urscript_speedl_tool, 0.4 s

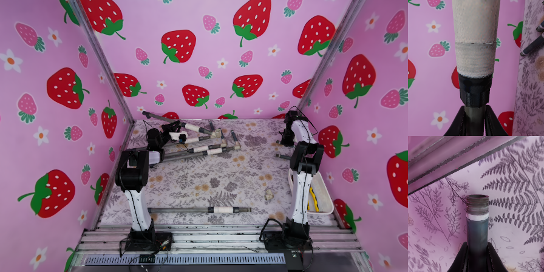R 499 866 652, 23 96 14, -37 22 -90, 21. L -156 704 677, 56 -2 83, 18 98 -10, 21. Camera 894, -1 77 64, 100 2 0

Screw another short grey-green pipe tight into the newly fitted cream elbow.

speedl(in_tool([-0.001, -0.001, 0.001, -0.01, 0.02, 0.01]), a=5) # right
rq_move(255) # right
speedl(in_tool([0.000, 0.000, 0.000, 0.00, 0.00, 0.00]), a=5) # left
rq_move(255) # left
